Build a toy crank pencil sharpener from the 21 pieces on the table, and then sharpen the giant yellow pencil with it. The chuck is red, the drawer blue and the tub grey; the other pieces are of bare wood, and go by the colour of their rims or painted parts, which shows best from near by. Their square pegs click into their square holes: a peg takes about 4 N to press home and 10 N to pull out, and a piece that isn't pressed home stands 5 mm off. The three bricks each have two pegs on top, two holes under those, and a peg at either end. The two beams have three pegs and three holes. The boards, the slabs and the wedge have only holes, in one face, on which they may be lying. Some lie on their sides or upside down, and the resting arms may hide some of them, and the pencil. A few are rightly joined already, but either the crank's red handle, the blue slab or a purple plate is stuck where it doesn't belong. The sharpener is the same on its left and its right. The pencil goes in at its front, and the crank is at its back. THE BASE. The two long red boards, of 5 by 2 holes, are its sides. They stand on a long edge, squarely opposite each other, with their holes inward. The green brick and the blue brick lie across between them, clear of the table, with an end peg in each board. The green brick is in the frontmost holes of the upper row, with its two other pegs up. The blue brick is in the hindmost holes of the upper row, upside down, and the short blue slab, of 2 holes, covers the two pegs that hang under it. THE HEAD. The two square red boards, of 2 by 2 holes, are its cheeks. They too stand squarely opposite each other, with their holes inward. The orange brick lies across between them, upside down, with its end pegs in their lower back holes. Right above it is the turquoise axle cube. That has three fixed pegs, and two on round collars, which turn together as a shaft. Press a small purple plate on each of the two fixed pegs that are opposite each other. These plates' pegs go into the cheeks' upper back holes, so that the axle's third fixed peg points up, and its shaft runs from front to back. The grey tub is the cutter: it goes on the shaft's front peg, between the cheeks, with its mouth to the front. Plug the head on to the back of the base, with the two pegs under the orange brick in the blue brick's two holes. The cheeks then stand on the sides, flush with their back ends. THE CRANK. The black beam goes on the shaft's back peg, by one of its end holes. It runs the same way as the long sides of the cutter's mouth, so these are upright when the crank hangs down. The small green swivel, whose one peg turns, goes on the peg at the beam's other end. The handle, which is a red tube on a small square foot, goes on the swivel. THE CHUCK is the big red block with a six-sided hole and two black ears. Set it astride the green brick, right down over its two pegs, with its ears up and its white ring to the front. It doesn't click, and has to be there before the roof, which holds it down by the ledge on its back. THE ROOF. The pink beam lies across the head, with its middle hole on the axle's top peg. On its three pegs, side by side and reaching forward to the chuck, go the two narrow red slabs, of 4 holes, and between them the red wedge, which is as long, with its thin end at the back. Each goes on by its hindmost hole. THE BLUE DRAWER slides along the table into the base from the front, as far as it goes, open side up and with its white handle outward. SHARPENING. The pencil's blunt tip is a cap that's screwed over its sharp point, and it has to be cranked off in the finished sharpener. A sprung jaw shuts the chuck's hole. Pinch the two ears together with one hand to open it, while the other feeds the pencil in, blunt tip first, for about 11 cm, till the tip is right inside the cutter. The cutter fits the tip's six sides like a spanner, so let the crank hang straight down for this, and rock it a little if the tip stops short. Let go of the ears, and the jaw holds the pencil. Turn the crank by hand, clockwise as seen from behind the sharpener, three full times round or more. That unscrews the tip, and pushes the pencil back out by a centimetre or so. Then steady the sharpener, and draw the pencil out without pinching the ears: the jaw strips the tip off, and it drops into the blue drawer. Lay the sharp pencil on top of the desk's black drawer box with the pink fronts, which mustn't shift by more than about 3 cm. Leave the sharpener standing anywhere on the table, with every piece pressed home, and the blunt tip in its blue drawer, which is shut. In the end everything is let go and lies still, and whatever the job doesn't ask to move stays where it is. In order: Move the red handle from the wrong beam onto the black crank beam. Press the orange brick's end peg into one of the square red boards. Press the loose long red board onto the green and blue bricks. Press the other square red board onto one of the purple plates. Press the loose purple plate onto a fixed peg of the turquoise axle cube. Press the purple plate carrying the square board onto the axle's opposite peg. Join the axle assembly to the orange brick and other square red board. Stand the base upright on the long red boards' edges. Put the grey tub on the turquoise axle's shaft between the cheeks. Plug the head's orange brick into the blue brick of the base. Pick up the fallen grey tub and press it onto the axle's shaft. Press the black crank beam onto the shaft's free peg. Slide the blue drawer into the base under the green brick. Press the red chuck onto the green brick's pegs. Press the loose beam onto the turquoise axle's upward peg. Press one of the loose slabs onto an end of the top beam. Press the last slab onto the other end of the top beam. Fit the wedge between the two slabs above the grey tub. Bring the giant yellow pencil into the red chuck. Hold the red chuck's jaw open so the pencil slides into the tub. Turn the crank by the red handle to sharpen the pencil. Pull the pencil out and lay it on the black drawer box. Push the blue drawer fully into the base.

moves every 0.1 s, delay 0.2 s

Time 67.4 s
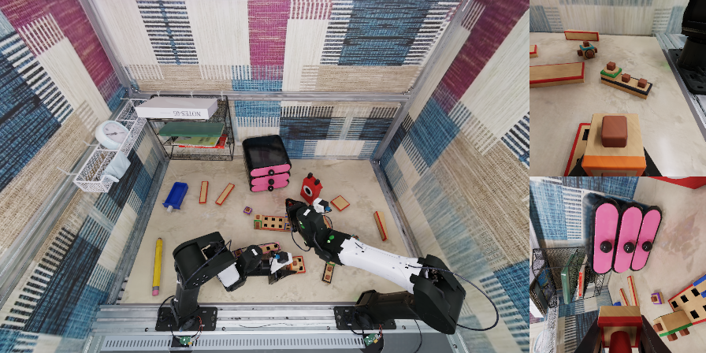C551 R527678358466537587522593469031 L532715315596527510511495401031

R506508500499495486490 L501499500
R512517499499491473490 L500500500
R521528497497483456490
R526533493495476446490
R530534487493469441490
R532534482491463439490
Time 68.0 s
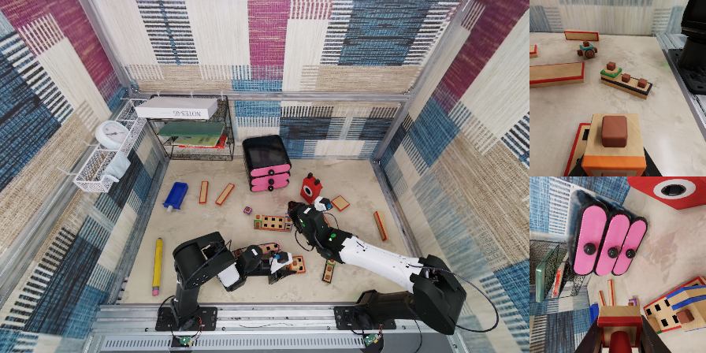C551 R532684359471548583547583469030 L532715315596527510511495401031

R534534475488458440490
R536533470485454442490
R539530463482450446490
R540528457479447449490
R541523450476444455490
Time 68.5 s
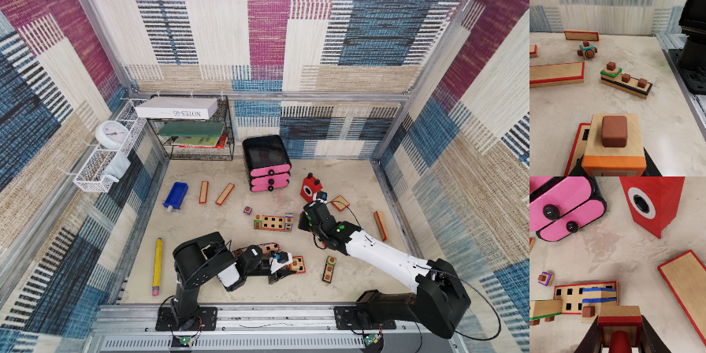C551 R546695354485576563596526492030 L532715315596527510511495401031

R541520445473441459490
R540515441471441466490
R538510437469440472490
R532506441470447480490
R526503446473453486490
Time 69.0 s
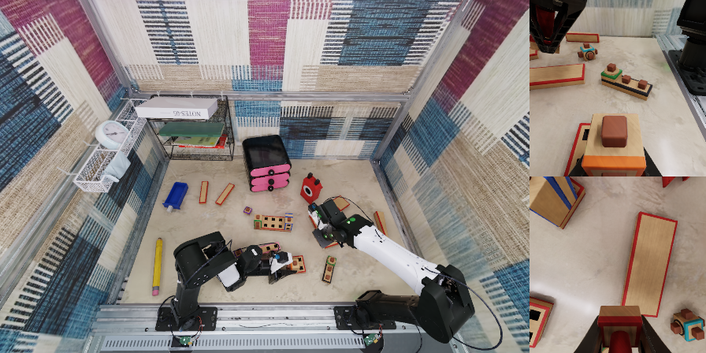C551 R560702339499595531584484551030 L532715315596526510511496401031

R518502454477463492490
R513501461480469495490
R509505471485479498490
R506509478489486499490
R503513483492492500490
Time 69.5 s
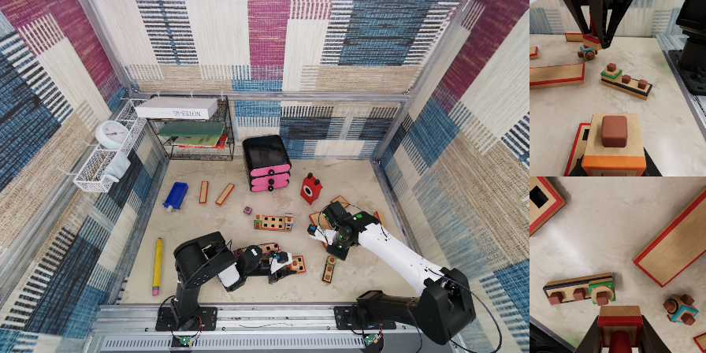C551 R568705326506600507548491587031 L532715315596526510511496401031

R502515484493495500490
R500511488494497501490
R499506492495498501490
R498503493496498501490
R499503492495499501490
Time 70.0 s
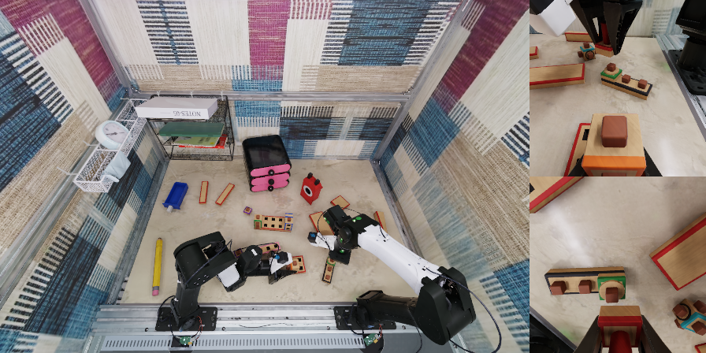C551 R569708322507600503540495591031 L532715315596526510511496401031

R499503491495499501490
R500503491495499501490
R500503491495499501490
R500503491495500501490
R500503491495500501490
R500503491495500501490
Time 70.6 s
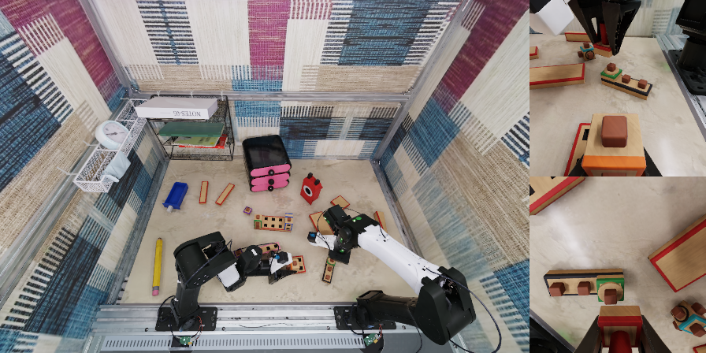C551 R569708323506600503539494592031 L532715315596526510511496401031

R500503491495500500490
R500503490495500500490
R500503490495499500490
R499506491495500501490
R499510491495500501490
R499513491495500502490
R498514492494500502490
R498511492494500502490
R498508493495499502490
R499506491495499501490
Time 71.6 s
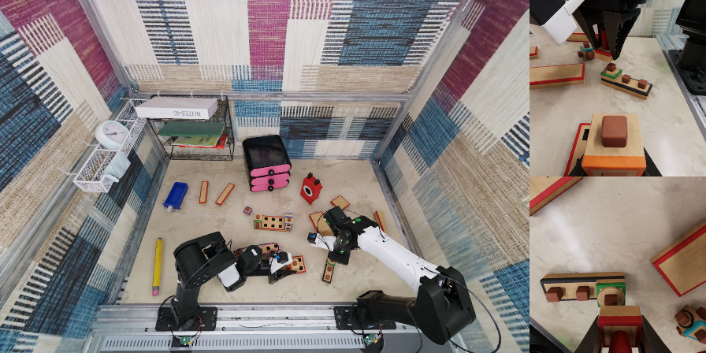C551 R568710323505600503540495591031 L532715315596526510511496401031

R500505491494499501490
R500505490494499500490
R500505490494500500490
R500505490494500500490
R500505490494500500490
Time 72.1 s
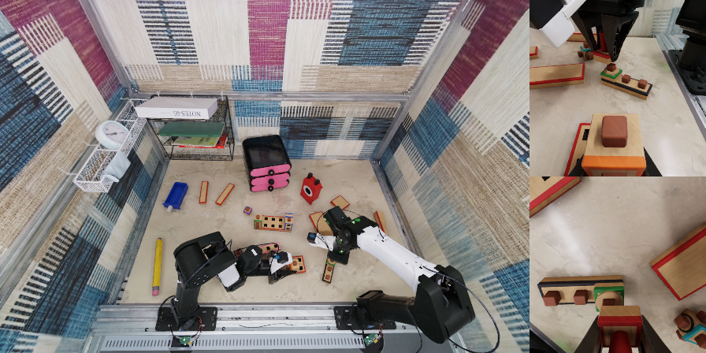C551 R568711323504600504540495592031 L532715315596526510511496401031

R500505490494500500490
R499505490494500500490
R500505490494500500490
R500504491495500500490
R500503491495500500490
R500503491495500500490
R500503491495500500490
R500503491495500500490
R500503491495500500490
R501503492496500500490
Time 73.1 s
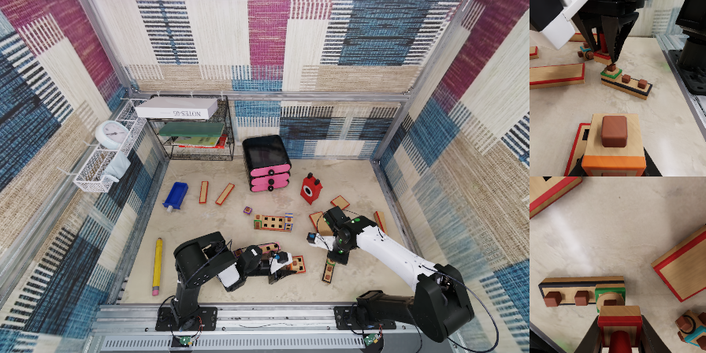C551 R568712323504600503540496592031 L532715315596526510511496401031

R501502493497500500490
R501501495
R501500497
R501500497
R501500497
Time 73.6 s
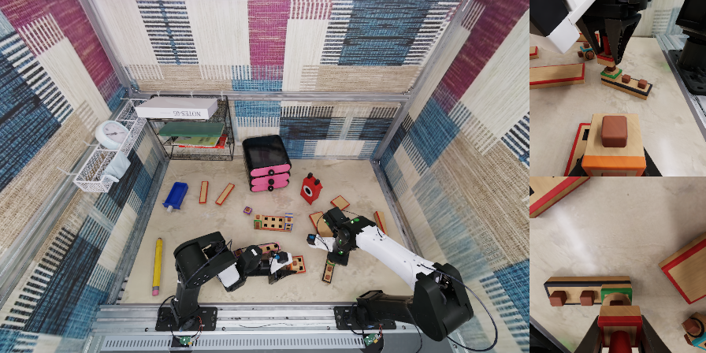C551 R568712322503600500540499592031 L532715315596526510511496401031

R501500497
R501500497
R501500498
R501500498
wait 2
R501500499
R501502498
R500504498
R500505500
R499506502
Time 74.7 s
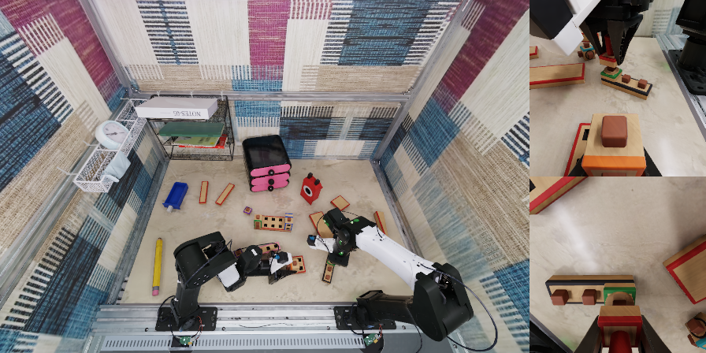C551 R568713321504600498540500592031 L532715315596526510511496401031

R499507503
R499506503
R499504503
R499504502
R498504503
R498504503
R499504503
R499504503
R499504503
R498504503
R498504502
R499504503
R499504503
R499504503
R499504503
R499504503
R498499504
R497494506
R497495506
R497496506
R497497506
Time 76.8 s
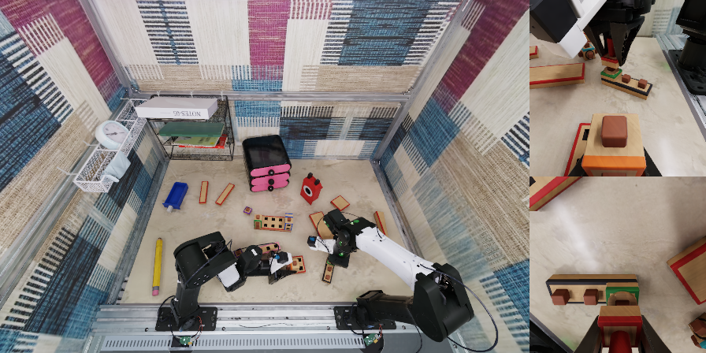C551 R568713320504600498540500592031 L532715315596526510511496401031

R497498506
R497501504
R498504503
R499506502
R500509500
R499507501
R499505503
R499504503
R499505503
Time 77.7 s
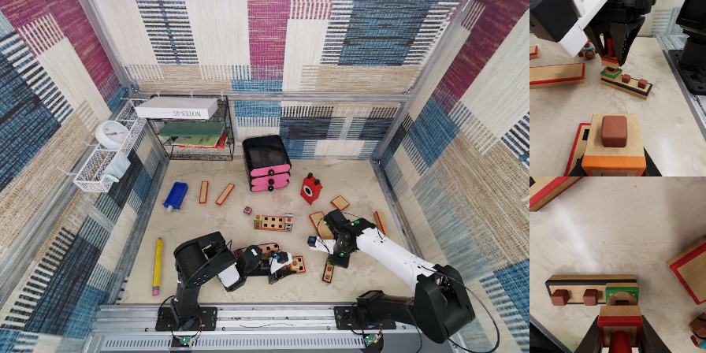C551 R568713320504600499540499592031 L532715315596526510511496401031

R498505503
R498504503
R499505503
R499505503
R499504503
R498505503
R498505503
R498505503
R499505503
R499505503
R499505503
R498499504
R497493505
R497494505
R497496506
R498498506
R497499506
R498501504
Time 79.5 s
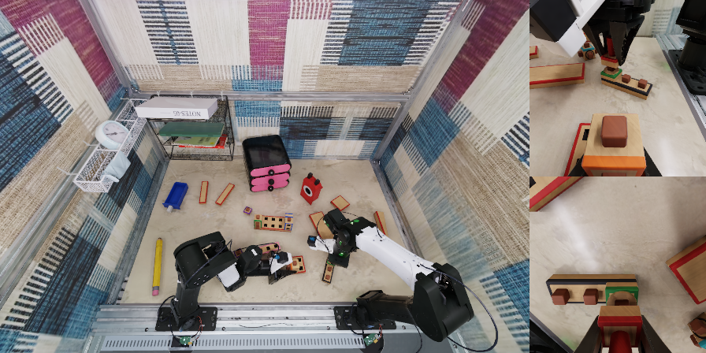C551 R568713320504600498540500592031 L532715315596526510511496401031

R498504502
R499506501
R500509500
R500507501
R499504502
R499504502
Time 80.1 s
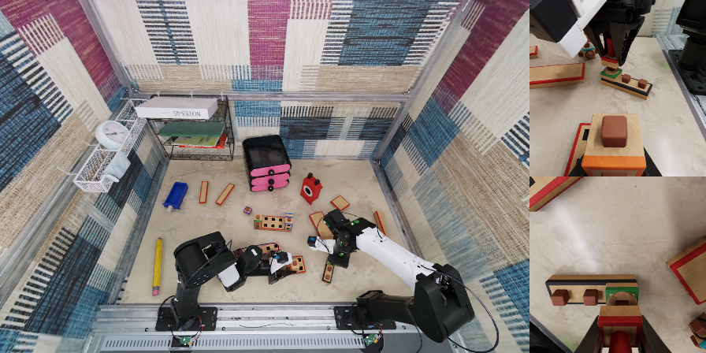C551 R568713320504600499540499592031 L532715315596526510511496401031

R499504502
R499504502
R499504502
R499505502
R499504502
R499505502
R499504502
R499504502
R499505502
R499504502
R499504502
R499505502
R498499504
R497493505
R497494506
R497495506
R497497506
R497499505
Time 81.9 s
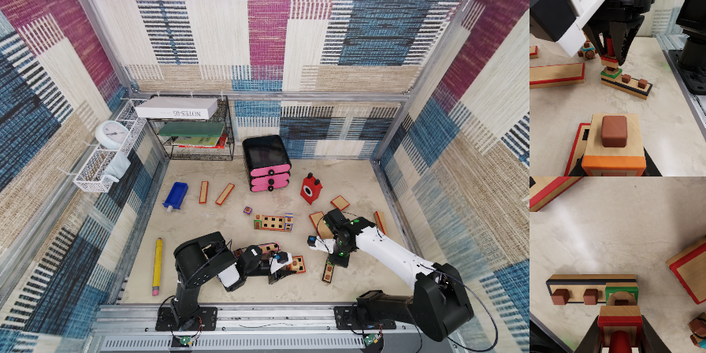C551 R568713320504600498540500592031 L532715315596526510511496401031

R498501504
R499504502
R499506501
R500509499
R499507501
R499504502
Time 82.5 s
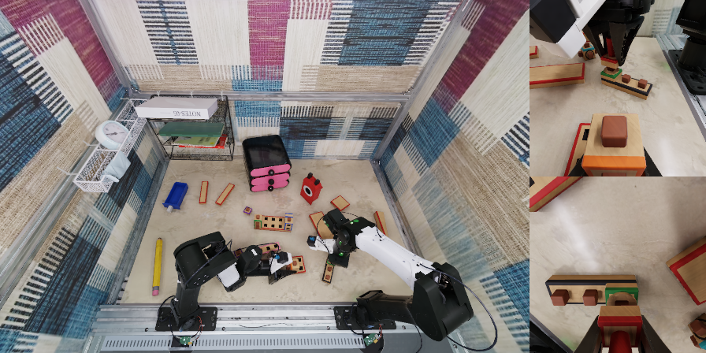C551 R568713320504600498540500592031 L532715315596526510511496401031

R499504502
R499504502
R499504502
R499504502
R499504502
R499504502
R499504502
R499504502
R499504502
R499504502
R499504502
R499504502
R499504502
R498499503
R497493505
R497495505
R497496505
R497497505
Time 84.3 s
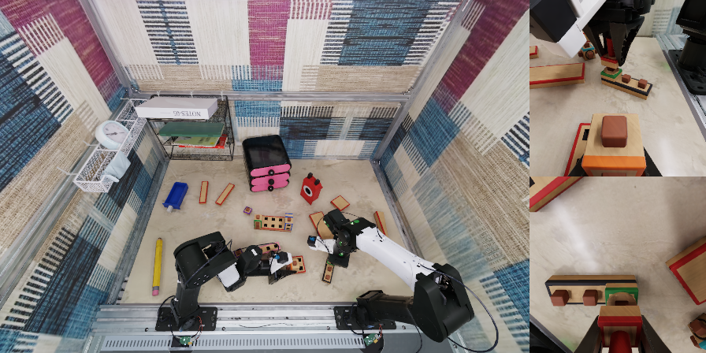C551 R568713320504600498540500592031 L532715315596526510511496401031

R497498505
R498501503
R498504501
R499506500
R500509498
R500507499
R499505501
R499505501
R499505501
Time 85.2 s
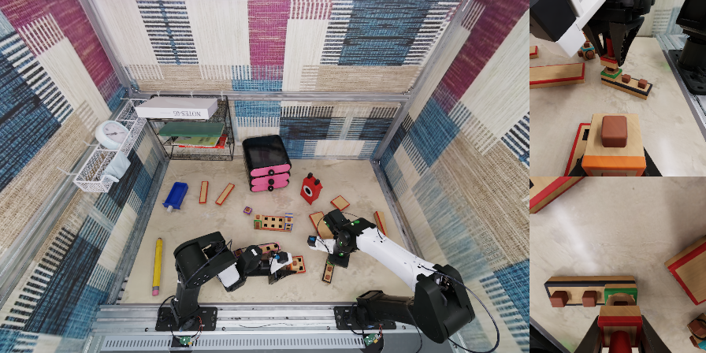C551 R568713320503600500540499592031 L532715315596526510511496401031

R499505501
R499505501
R499504501
R499505501
R499505501
R499505501
R499505501
R499505501
R499505501
R499505501
R499505501
R498499502
R498493503
R498494504
R497496504
R497497504
R497498504
R498501503
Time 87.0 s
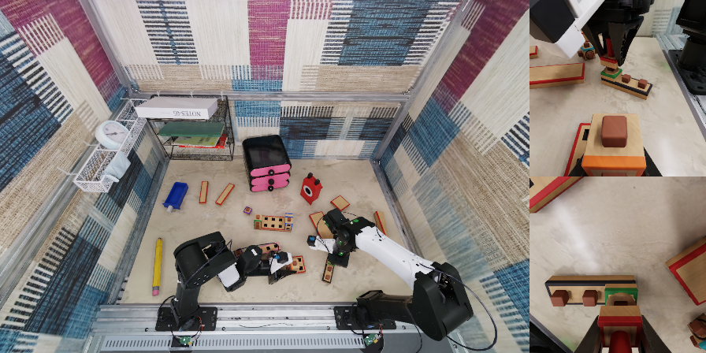C551 R568713320504600498540500592031 L532715315596526510511496401031

R499504501
R499506499
R500509498
R500507499
R499504500
R499504500
R499504500
R499504500
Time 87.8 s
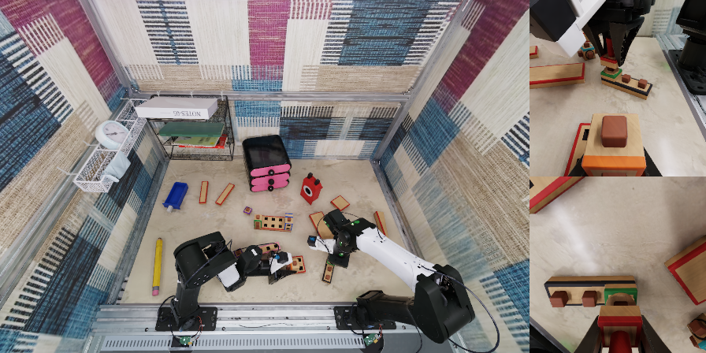C551 R568713320503600500540499592031 L532715315596526510511496401031

R499505500
R499505500
R499504500
R499504500
R499504500
R499505500
R499505500
R499504500
R499504500
R499505500
R498499502
R498493503
R497494503
R497496503
R497497504
R497498504
R498501502
R499504501
R499506499
R500509497
R500507499
R499504500
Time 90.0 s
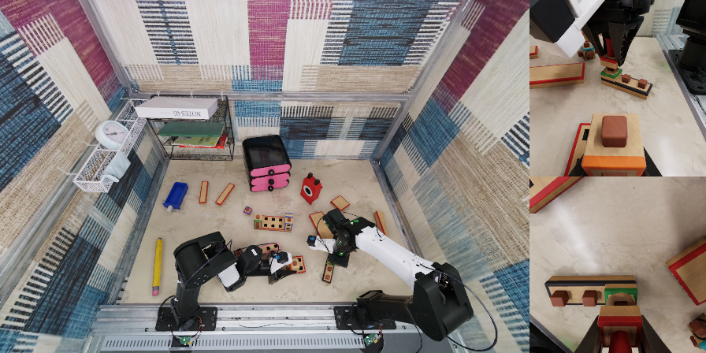C551 R568713320504600499540500592031 L532715315596526510511496401031

R499504500
R499504500
R499504500
R499504500
R499504500
R499504500
R499505500
R499504500
R499504500
R499505500
R499504500
R499504500
R499505500
R498499501
R497493503
R497495503
R497496503
R497497503
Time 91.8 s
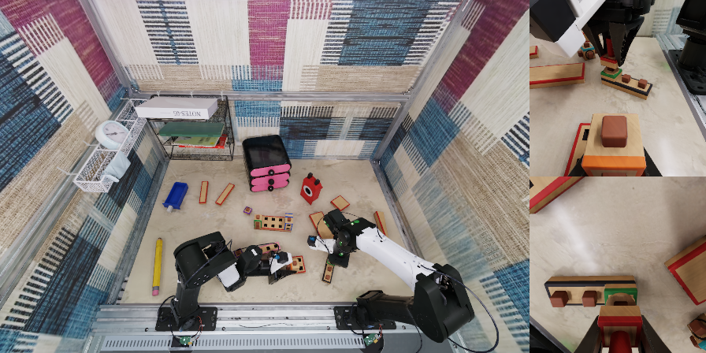C551 R568713321504600499540500592031 L532715315596526510511496401031

R497498504
R498501502
R499504500
R499507499
R500509497
R500507498
R499505500
R499505499
R499505499
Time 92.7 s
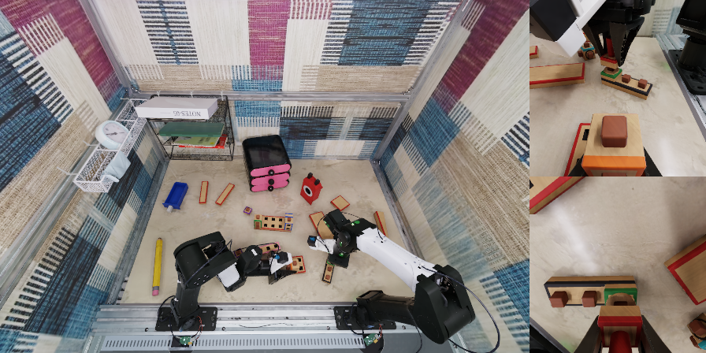C551 R568713320503600500540499592031 L532715315596526510511496401031

R499505500
R499505500
R499505499
R499505499
R499505500
R499505500
R499505499
R499505499
R499505499
R499505500
R499505499
R499499501
R498493503
R498495503
R498496503
R497497503
R497498503
R498501502
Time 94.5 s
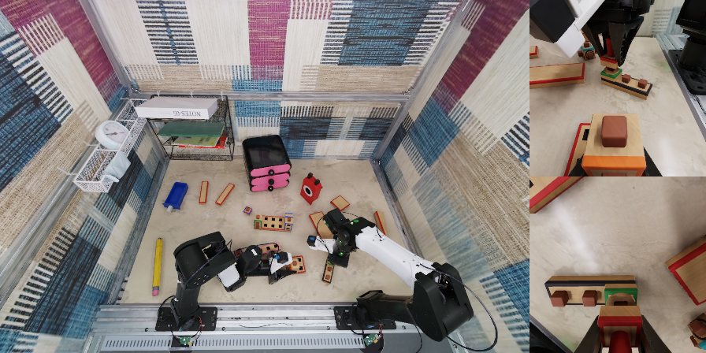C551 R568713321504600499540500592031 L532715315596526510511496401031

R499504500
R500506498
R501509497
R500507498
R499505499
R500505499
R500505499
R500505499
R500505499
R500505499
R500505499
R499505499
R500505499
R500505499
R499505499
R500505499
R500505499
R500505499
R499499501
R498494502
R498495502
R498496503
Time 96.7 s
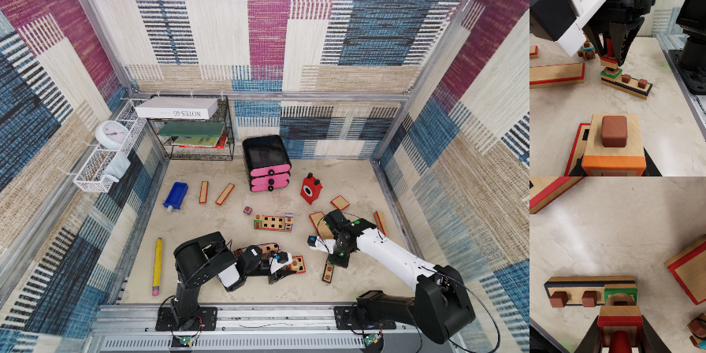C551 R568713320503600500540499592031 L532715315596526510511496401031

R498497503
R498498503
R498501501
R499504500
R500507498
R501510496
R500507498
R500505499
R500505499
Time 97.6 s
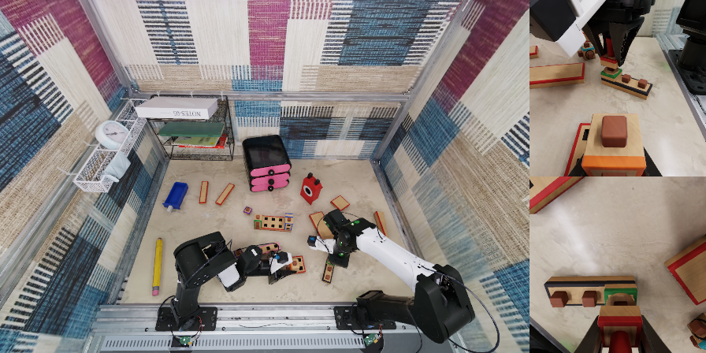C551 R568713320503600500540499592031 L532715315596526510511496401031

R500505499
R500505499
R500505499
R500505499
R500505499
R500505499
R500505499
R500505499
R500505499
R500505499
R500505499
R500505499
R499499501
R498493502
R498494502
R498495502
R498497503
R497498503
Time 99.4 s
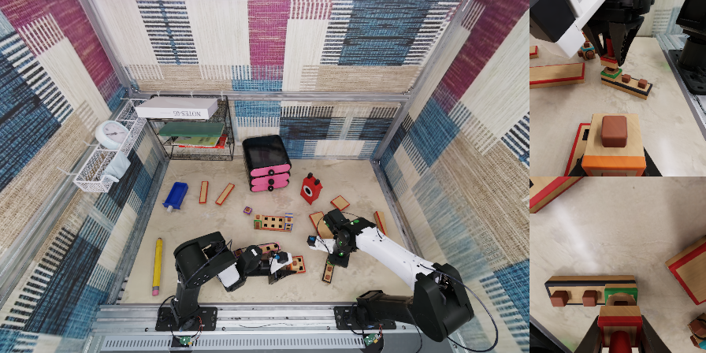C551 R568713320504600499540500592031 L532715315596526510511496401031

R498500502
R499503500
R500506498
R501509497
R500507498
R499504499
R500504499
R500504499
R500504499
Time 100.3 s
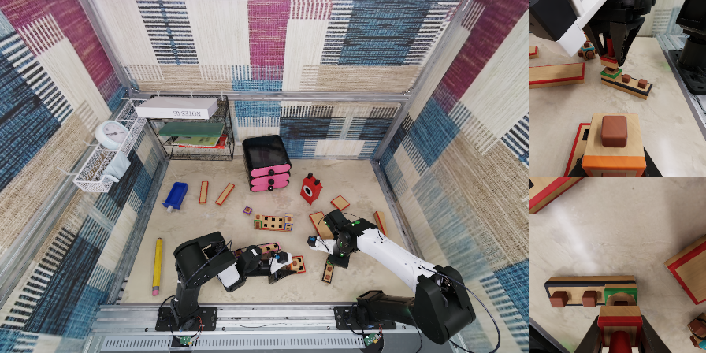C551 R568713320503600500540499592031 L532715315596526510511496401031

R500504499
R499504499
R499504499
R500504499
R500504499
R500504499
R500504499
R500504499
R499504499
R500504499
R499499501
R498493502
R498494503
R497496503
R497497503
R497498503
R498501501
R499503500
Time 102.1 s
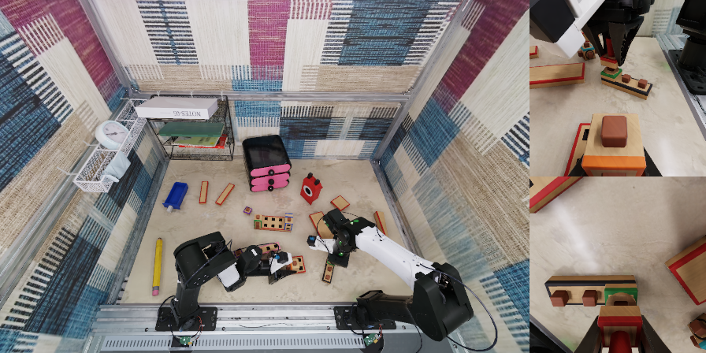C551 R568713320504600498540500592031 L532715315596526510511496401031

R500506498
R500509497
R500507498
R499504499
R499504499
R499504499
R499504499
R499504499
R499504499
R499504499
R499504499
R499504499
R499504499
R499504499
R499504499
R499504499
R499504499
R499499500
R498493502
R498495502
R497496502
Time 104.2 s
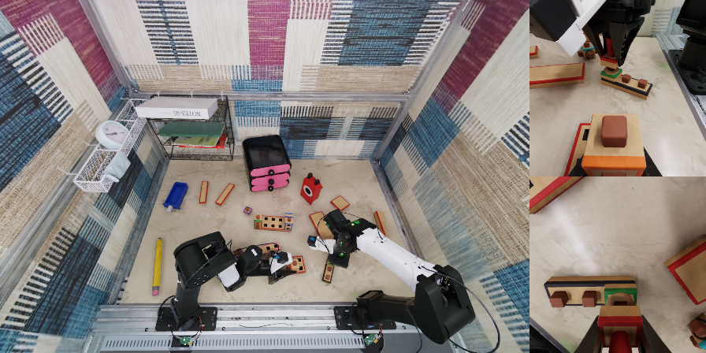C551 R568713320503600500540499592031 L532715315596526510511496401031

R497497503
R497498503
R498501501
R499504500
R500506498
R500509496
R500507498
R499505499
R499505499
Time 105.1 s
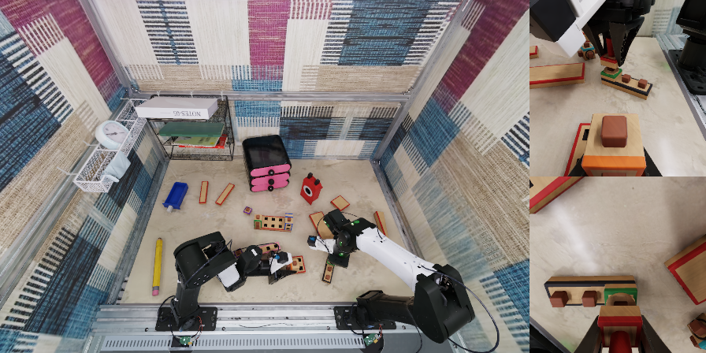C551 R568713320503600500540499592031 L532715315596526510511496401031

R499505499
R499505499
R499505499
R499505499
R499505499
R499505499
R499505499
R499505499
R499505499
R499505499
R499505499
R499505499
R499499500
R498494502
R498495502
R498496502
R497497502
R497498503
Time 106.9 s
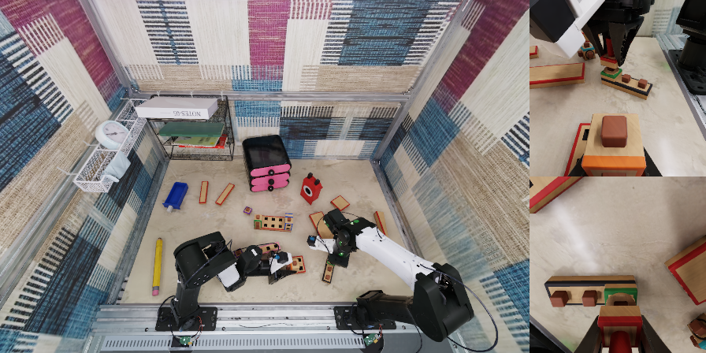C551 R568713321504600499540500592031 L532715315596526510511496401031

R498501501
R499504499
R500507498
R501510496
R500507497
R499505499
R500505498
R500505498
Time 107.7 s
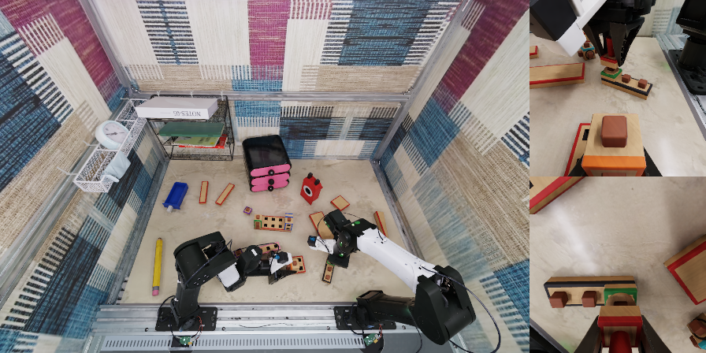C551 R568713320503600500540498591031 L532715315596526510511496401031

R499505498
R499505498
R500505498
R500505499
R499505498
R499505498
R500505498
R500505499
R499505498
R499505498
R500505498
R499499500
R498493502
R498495502
R498496502
R497497502
R497498502
R498501501
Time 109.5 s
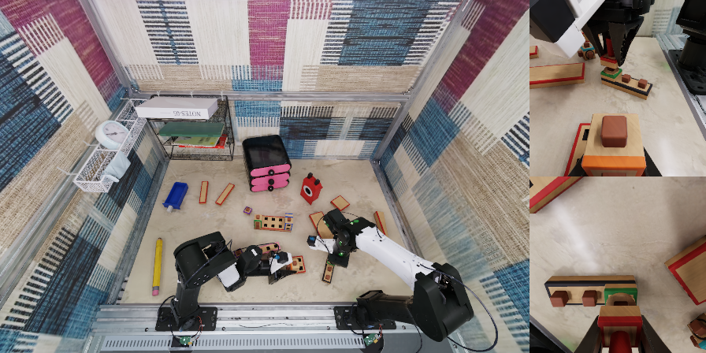C551 R568714321504600499540500591031 L532715315596526510511496401031

R499504499
R500507498
R501509496
R500507497
R499505498
R499505499
R500505498
R500505498
R500505498
R500505498
R499505498
R499505498
R499505499
R500505498
R500505498
R500505498
R500505498
R499505498
R499499500
R498493502
R498495502
R498496502
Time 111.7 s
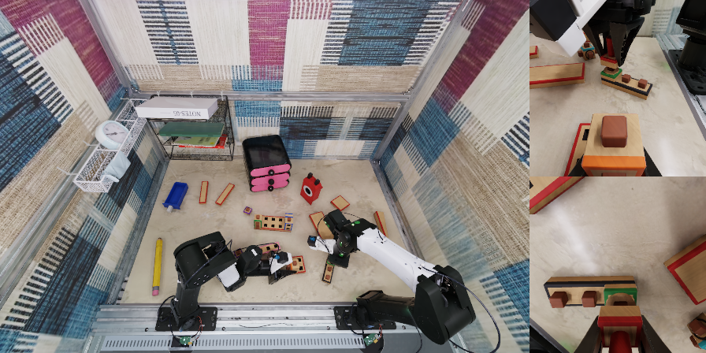C551 R568714320503600500540498591031 L532715315596526510511496401031

R497497502
R497498503
R498501501
R499504499
R500507498
R501509496
R500507497
R499505499
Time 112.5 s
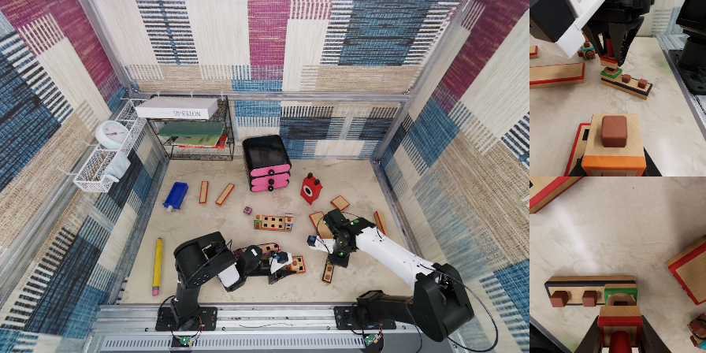C551 R568714321504600499540499591031 L532715315596526510511496401031

R500505499
R500505499
R500505499
R500505498
R500505499
R500505499
R499505499
R499505499
R500505499
R500505499
R500505499
R499505499
R499505499
R499499500
R498493502
R498495502
R498496502
R498497502
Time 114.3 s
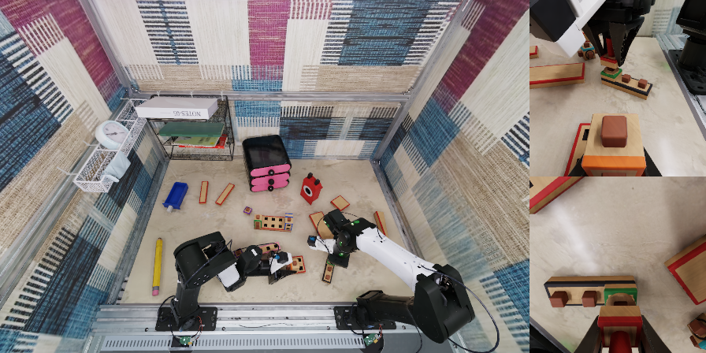C551 R568714321504600499540499591031 L532715315596526510511496401031

R497498503
R498501501
R499504499
R500506498
R501509496
R500507497
R499505499
R499505499
